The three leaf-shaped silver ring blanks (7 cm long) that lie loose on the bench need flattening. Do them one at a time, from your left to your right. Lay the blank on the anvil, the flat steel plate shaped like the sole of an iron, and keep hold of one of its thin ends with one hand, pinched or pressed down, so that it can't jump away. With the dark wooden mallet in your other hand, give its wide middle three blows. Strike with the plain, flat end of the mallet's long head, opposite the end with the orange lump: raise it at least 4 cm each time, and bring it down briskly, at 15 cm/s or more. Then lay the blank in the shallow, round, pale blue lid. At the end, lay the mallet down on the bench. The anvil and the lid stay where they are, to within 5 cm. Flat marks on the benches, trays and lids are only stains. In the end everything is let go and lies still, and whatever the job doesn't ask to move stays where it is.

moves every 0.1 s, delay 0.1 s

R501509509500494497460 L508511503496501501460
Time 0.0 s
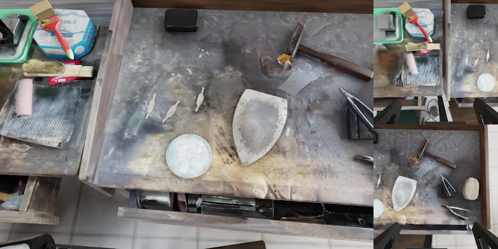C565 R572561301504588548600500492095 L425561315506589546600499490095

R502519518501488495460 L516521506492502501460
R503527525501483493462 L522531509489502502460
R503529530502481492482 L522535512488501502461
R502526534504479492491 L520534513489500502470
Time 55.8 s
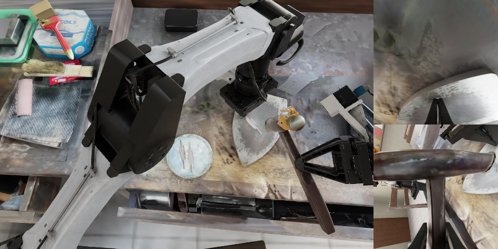C565 R538610283409541505539582542025 L523635320504599487581504558004

L510503500502501496498
L509503500502501497498
L509503500502501497498
L509502500502501497498
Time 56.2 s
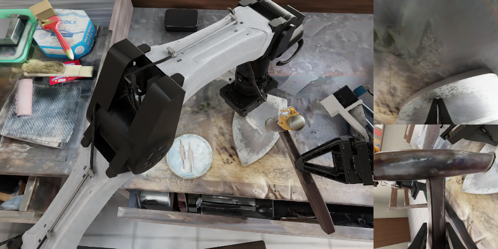C565 R538610283409541505539582542025 L523635320504599488581504558004

L509502500502501497498
L509502500502501497498
L509502500502501497498
L509502500502501497498
R492498501504496497490 L505501500501500498498
R484496502507492493490 L500499500500500500498
R486502508503492495490
R493510514496495498490
R502525522486499501490
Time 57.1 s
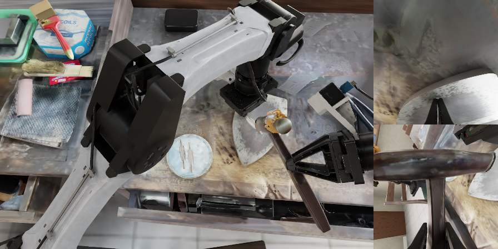C565 R533609283410544499538579547025 L523635320504599488581504558004

R504536526480500503490
R503543522477501503490
R501546517477501503490
R500518506492500500490
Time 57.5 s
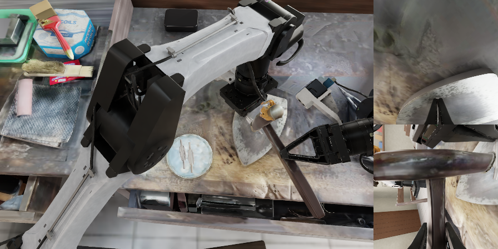C565 R535617289408539492535588532025 L523635320504599488581504558004

R501492497507499496490
R502480483516497491490
R502470478522497490490
R502474479522498491490
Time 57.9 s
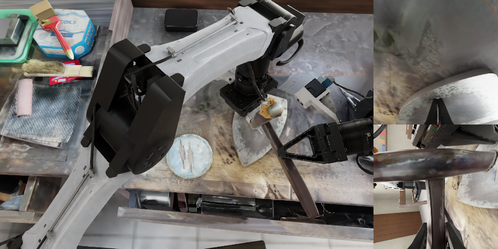C565 R533616289408539495535588533025 L523635320504599488581504558004

R503483481518498493490
R504501493506498496490
R504515504496497499490
R504529514486497501490
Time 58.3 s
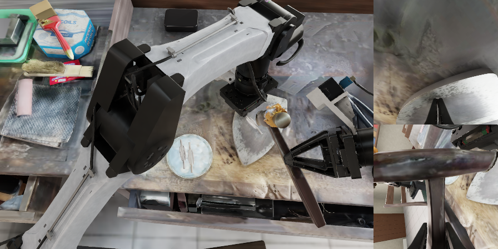C565 R533609285410544502539580546025 L523635320504599488581504558004

R504538520480497503490
R504544518477498503490
R502546514476498502490
R501519503492498499490
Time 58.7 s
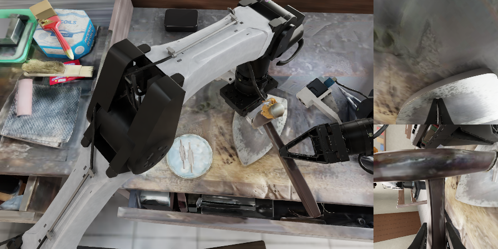C565 R534617290408538494535588531025 L523635320504599488581504558004

R501492495507497495490
R502479481516496490490
R502469477522497490490
R502473478522498491490
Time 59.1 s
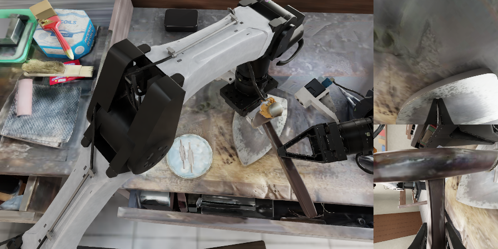C565 R533616289408539495535588533025 L523635320504599488581504558004

R503482481519498493490
R504501493506498496490
R504515505495497499490
R504530514485497502490
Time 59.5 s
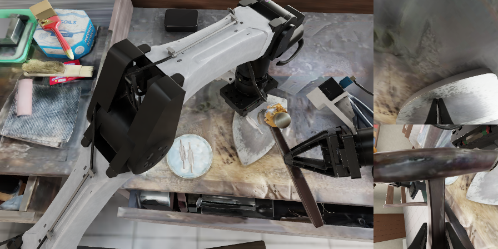C565 R533609285410544502539579546025 L523635320504599488581504558004

R504539520480497503490
R503544517477498503490
R502545513476498502490
R501518503491498499490
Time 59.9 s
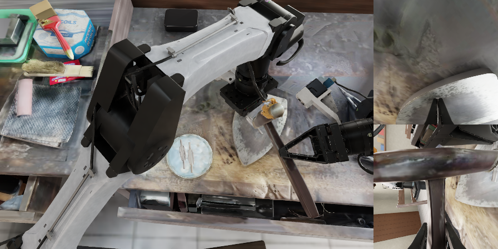C565 R534619291407537493534590528025 L523635320504599488581504558004

R501495495505497496490
R502491488508496493490
R503487485511497493490
R505489485511499494490
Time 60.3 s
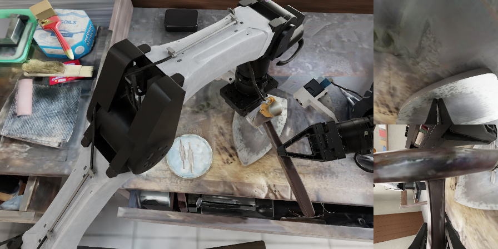C565 R534618291407537493534590529025 L523635320504599488581504558004

R505492482510500495490
R506497488508499495490
R505499491508499495490
R504500492507498496490
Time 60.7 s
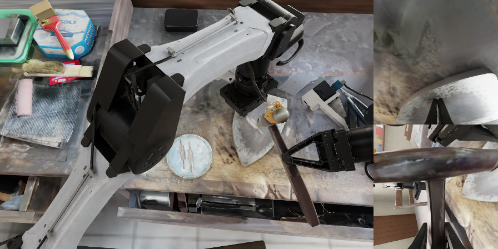C565 R534614287408540498537586535025 L523635320504599488581504558004

R504499491507499496490
R505499492507499496490
R505499492507499496490
R505499492507499496490
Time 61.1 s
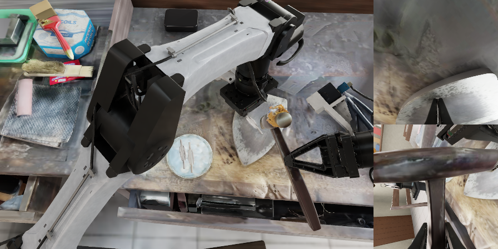C565 R534612285409541501539584539025 L523635320504599488581504558004

R504499492506499496490
R503501494505498497490
R503503496503498497490
R503504497501498498490
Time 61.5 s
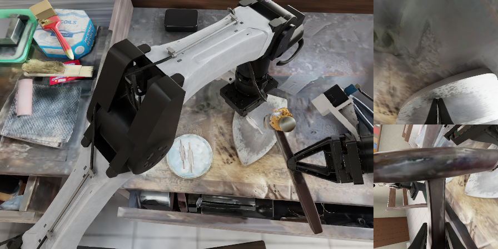C565 R535610283410543504540581542025 L523635320504599488581504558004

R503504497501498498490
R503504497501498498490
R503504497501498498490
R502504497
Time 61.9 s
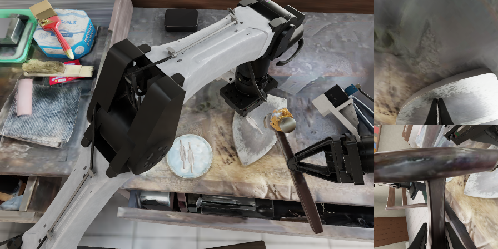C565 R535610283410543505540581543025 L523635320504599488581504558004

R501503497
R500502498
hold
hold
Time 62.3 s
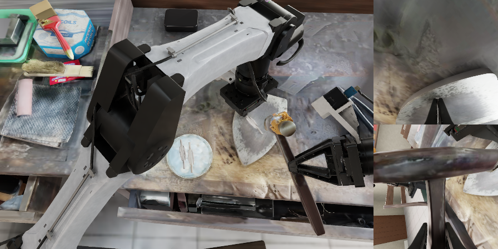C565 R535611282410544503541580544025 L523635320504599488581504558004

hold
L497490502
L495481504
R507501514502499494490 L488476501500504499498
R513501527506497488490 L478476495499508500498
R519501540509496483490 L469481487499512501498
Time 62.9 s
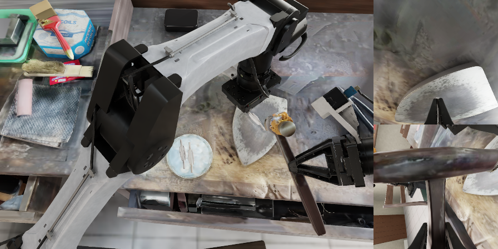C565 R536611283411546503542578545025 L524633320505599489583502556004

R521503546510496481490 L468477488501514498498
R521506544508496480490 L471475491503516495498
R521507544508496480490 L475478493504517494498
R522507545508496479490 L475483492504517494498
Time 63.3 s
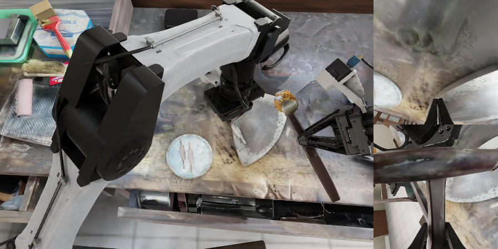C565 R543611296421561505553564556025 L513632314500599484589507545004

R522507547509496479490 L474486491504517495498
R523509548510496479490 L474487490504517495498
R523510548511496479490 L475486492504517494498
R523511549512497478490 L474487492505517494498
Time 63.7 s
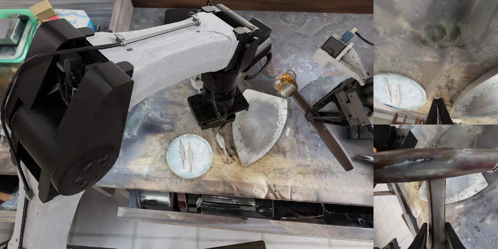C565 R549612308434575506560548563025 L505632308500599483595505530004

R523510551512497478490 L474490492504517495498
R524509553513497478490 L478496494504515495498
R525509556514497478490 L482502497504513496498
R526510556514497478490 L488509500504508497498
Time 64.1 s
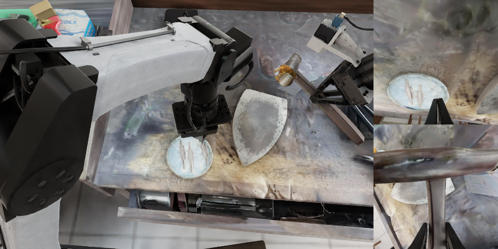C565 R556615320449586509564531570025 L498632304500599483599502516004

R525510556515496478490 L493512504504505497498
R525511557515496478490 L497505507505503497498
R525511557516495477490 L498499508504502497498
R525511559517495477490 L497496506503501498498
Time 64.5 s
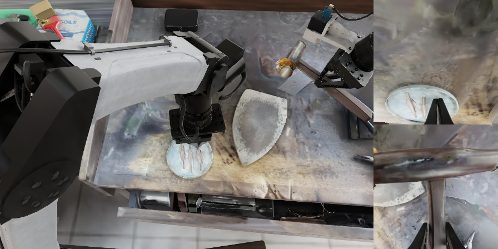C565 R562620331466593514565513575025 L496637303502599485599500511004

R526511560518495477490 L495495504
R526512561518495478490 L494495504
R525511559518495479490 L494495503
R519505551516497483490 L494495503
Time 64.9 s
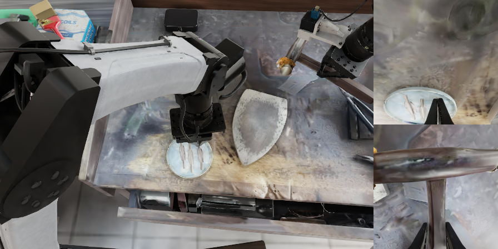C565 R569626342482597519561496579024 L496637304502599485600499510004

R514506543515498486490 L496495502
R511506538514498489490 L498495501
R509507535513499491490 L500496500
R507510531511499493490 L500497500
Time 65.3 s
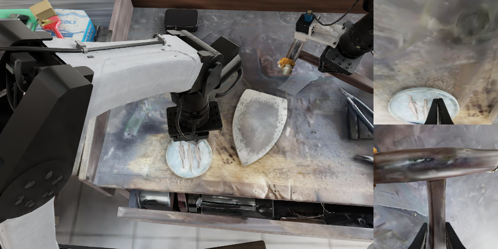C565 R572630348491597524557485581024 L495637304503599486599499510004

R506508526510500494490
R504507523509500495490
R503506521508500495490
R502506521508501496490
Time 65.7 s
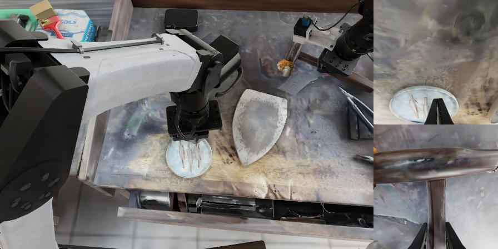C565 R574634350493596526556482581024 L495636305503599487599498510004

R502508520508501496490
R501510518507501496490
R501510517506501497490
R501509515505501497490
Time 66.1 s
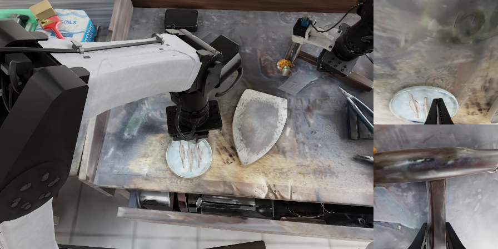C565 R574635351494596528556480581024 L495636305503599487599498510004

R501508514505501497490
R501507513504501497490
R501507513504501497490
R501506512504501497490
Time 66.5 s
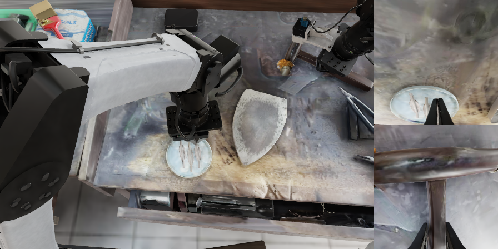C565 R574635352494595529555479580024 L495636305503599487599499510004

R501506512504501497490
R500505509503501499490
R500505508
R500505508
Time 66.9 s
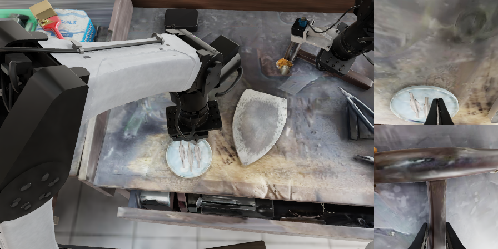C565 R574635353496595530555477580024 L495636304503599487599499510004

R500499504501500499520 L501499501500500500514
R500492500500500500520 L501499502500500500514
R500487500500500500518 L501499502500500500511
R499481500 L502499502
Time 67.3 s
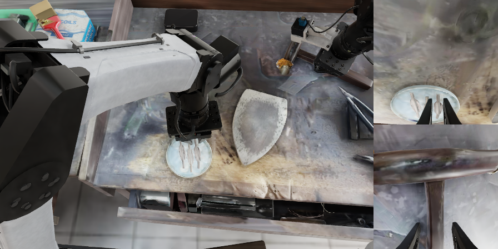C565 R574635354496595531555476580043 L495636304502599486599499510016

R500468496 L499488499
R501456495 L495477496
R502445493 L490467491
R503435493504500499500 L487463488
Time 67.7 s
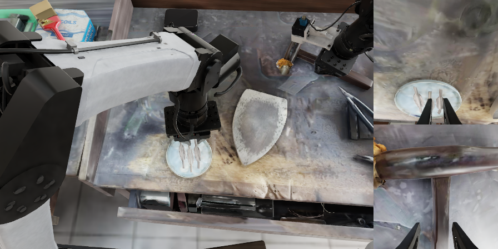C565 R574633351495596526555480581043 L494633303502599486599499510016

R503429493505500499500 L483465484
R503431492505500499500 L478472480
R502448492504500500500 L482485483497500502500
R502464493 L488495489498500502500
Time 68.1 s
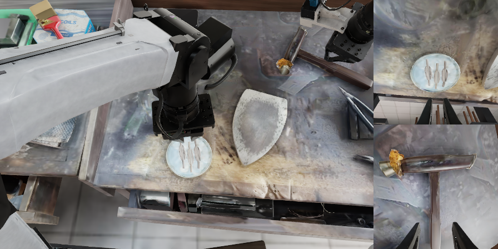C565 R574620350496596529555478581043 L491622300505599489599496510016

R502476495 L493502496
R502479497 L495504498
R503478500504500500500 L496503499
R503478501504500499500 L497502500
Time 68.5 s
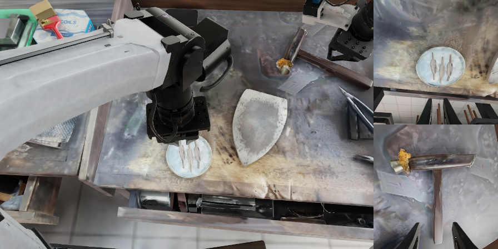C565 R573617348495596527554480581043 L489620298504599488600498510016

R503478502504500499500 L497502500
R503482502504500500500 L498501501
R501489501
hold
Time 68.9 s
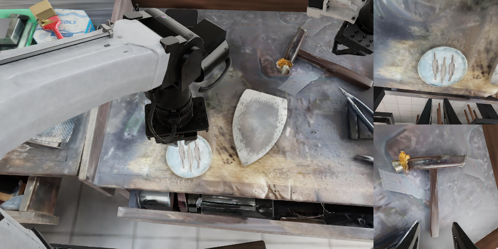C565 R574612348496595530554477581043 L488620298503599487599498510016

R499503500
R499504500
R499504501
R499504501
R499504501
R500504501
R500504500
R500504500
R500503501
R500503501
R500503500
R500503501
R500503500
R500503500
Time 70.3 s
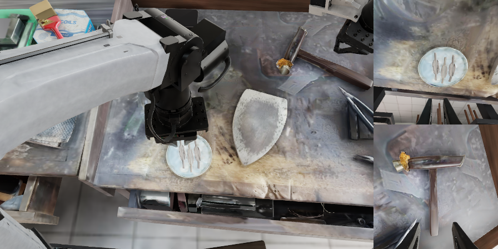C565 R574611348495595530554477581043 L488620298503599487600498510016

hold
hold
hold
hold
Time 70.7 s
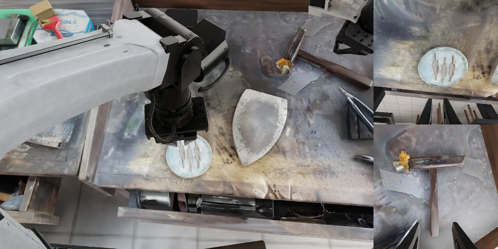C565 R574611348495595530554477581043 L488620298503599487600498510016

hold
hold
hold
hold
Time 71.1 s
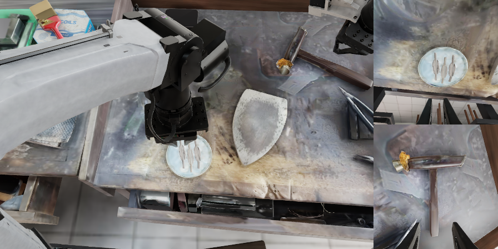C565 R574611348495595530554477581043 L488620298503599487600498510016

hold
hold
hold
hold
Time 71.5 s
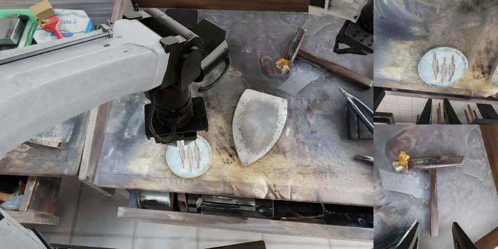C565 R574611348495595530554477581043 L488620298503599487600498510016

hold
hold
hold
hold
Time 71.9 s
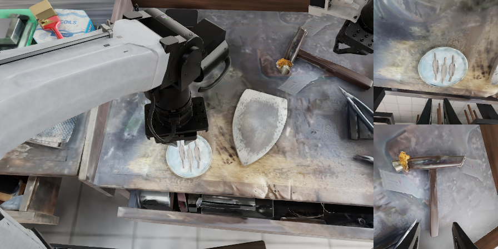C565 R574611348495595530554477581043 L488620298503599487600498510016

done
